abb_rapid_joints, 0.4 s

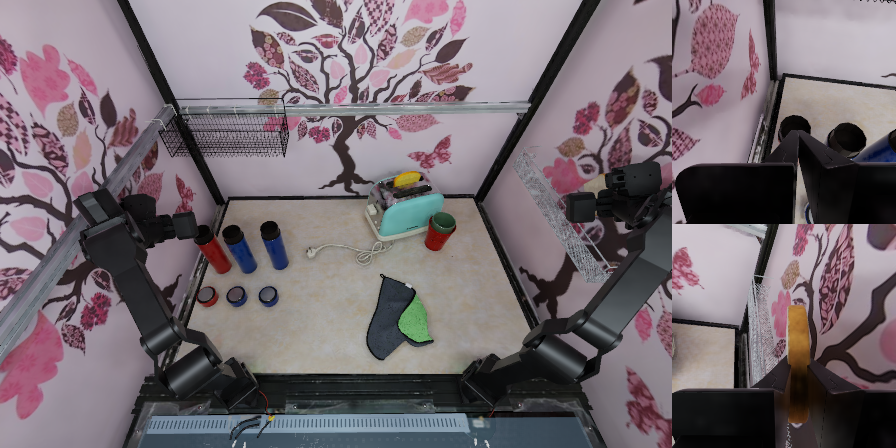R joints -46 86 117 -59 -19 -35, 306 -546 455, 82 -37 -44, -21 -90 37, 7. L joints 39 81 97 -58 24 19, 329 482 352, 78 11 -62, 15 -99 1, 0. Camera -113 51 881, 63 0 -77, -1 -100 -1
T_ROB_R: MoveAbsJ [-46.4,86.0,116.9,-58.8,-19.3,-34.7], vmax, fine, tool0;
T_ROB_R: g_MoveTo 7.0;
T_ROB_L: MoveAbsJ [39.2,81.4,96.7,-57.9,24.2,19.5], vmax, fine, tool0;
T_ROB_L: g_MoveTo 0.0;

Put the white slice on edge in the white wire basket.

T_ROB_R: MoveAbsJ [-45.2,87.6,117.8,-63.2,-15.4,-37.9], vmax, fine, tool0;
T_ROB_R: g_MoveTo 7.6;
